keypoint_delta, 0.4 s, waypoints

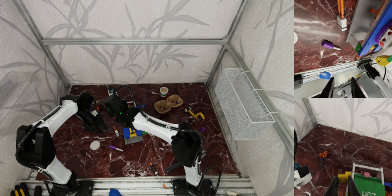R -177 651 493, -36 50 79, 92 2 40, 17. L -237 743 374, 55 82 -19, 80 -44 41, 28. Camera 892, 0 78 63, 100 0 0

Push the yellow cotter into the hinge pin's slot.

R478498535557541495528539475 L485481486487512530489512554
